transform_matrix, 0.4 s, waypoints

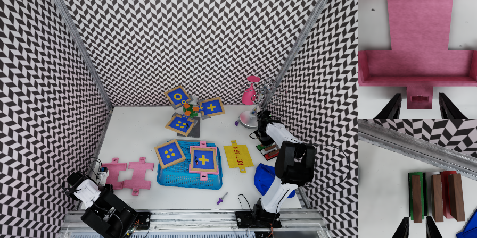R 381 -441 83, 16 -45 -88, -94 -35 1, 23. L 119 439 26, 20 0 -98, 3 -100 1, 52. Camera -107 58 905, 63 1 -78, -1 -100 -1
right matrix: 0.311 -0.937 0.158 0.381 -0.820 -0.348 -0.454 -0.441 0.480 0.012 -0.877 0.083; gripper: 0.023
left matrix: 0.980 0.030 0.198 0.119 0.030 -1.000 -0.001 0.439 0.198 0.007 -0.980 0.026; gripper: 0.052

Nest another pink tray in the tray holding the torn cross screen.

right matrix: 0.315 -0.936 0.158 0.380 -0.821 -0.353 -0.448 -0.440 0.475 0.011 -0.880 0.084
left matrix: 0.980 0.023 0.198 0.120 0.023 -1.000 0.001 0.440 0.198 0.003 -0.980 0.021
